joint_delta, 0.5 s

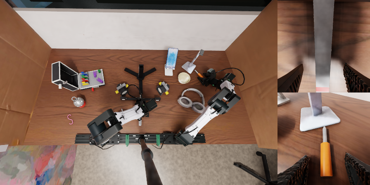R joints -43 151 115 -35 -59 -69, 492 -512 13, 71 51 -49, 59 -81 1, 55. L joints -58 102 55 -38 -6 -56, 184 6 14, 14 0 -99, -2 -100 0, 64. Camera 26 39 902, 33 -2 -94, 0 -100 2

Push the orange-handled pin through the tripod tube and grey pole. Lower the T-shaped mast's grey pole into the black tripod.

R500492500498500500445 L500493503496498500436
